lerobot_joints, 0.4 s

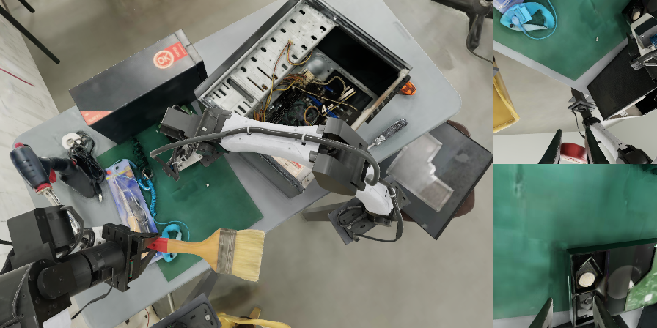R joints 40 132 109 -51 0 -59, 392 22 50, 21 19 -96, 96 14 24, 37. L joints -10 82 86 -91 31 -57, 215 186 243, -4 -51 -86, 74 -59 32, 20. Camera 157 11 796, 17 -10 -98, -52 -86 0
{"right_j1.pos": 40.1, "right_j2.pos": 132.0, "right_j3.pos": 109.5, "right_j4.pos": -51.4, "right_j5.pos": 0.0, "right_j6.pos": -59.3, "right_grip.pos": 41, "left_j1.pos": -9.6, "left_j2.pos": 82.1, "left_j3.pos": 85.9, "left_j4.pos": -91.2, "left_j5.pos": 31.0, "left_j6.pos": -57.1, "left_grip.pos": 22}

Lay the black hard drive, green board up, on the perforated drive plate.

{"right_j1.pos": 40.1, "right_j2.pos": 134.4, "right_j3.pos": 108.7, "right_j4.pos": -49.7, "right_j5.pos": 0.2, "right_j6.pos": -59.4, "right_grip.pos": 41, "left_j1.pos": -9.6, "left_j2.pos": 82.1, "left_j3.pos": 85.9, "left_j4.pos": -91.2, "left_j5.pos": 31.0, "left_j6.pos": -57.1, "left_grip.pos": 0}
